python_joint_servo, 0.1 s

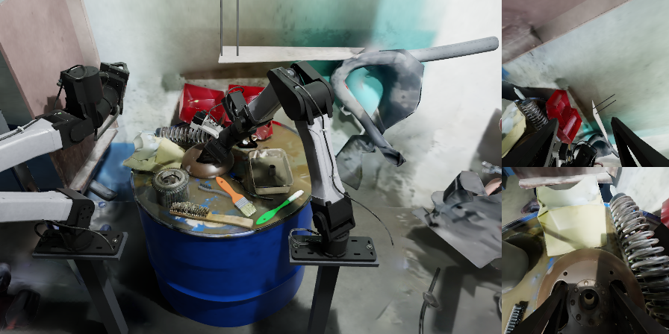R joints 36 116 66 0 -29 -31, 341 40 44, 17 72 -67, 97 -23 0, 63. L joints -31 39 32 5 -29 -72, 293 233 315, 100 -4 -4, 2 -34 94, 76. Camera -614 -133 790, 77 3 -64, 3 -100 0
right.servo_j([0.620, 2.028, 1.152, 0.004, -0.502, -0.539])
right.gripper.move(0.063)
left.servo_j([-0.544, 0.681, 0.555, 0.093, -0.501, -1.252])
left.gripper.move(0.076)

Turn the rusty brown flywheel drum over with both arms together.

right.servo_j([0.619, 2.028, 1.151, -0.004, -0.501, -0.543])
right.gripper.move(0.040)
left.servo_j([-0.546, 0.684, 0.560, 0.096, -0.498, -1.251])
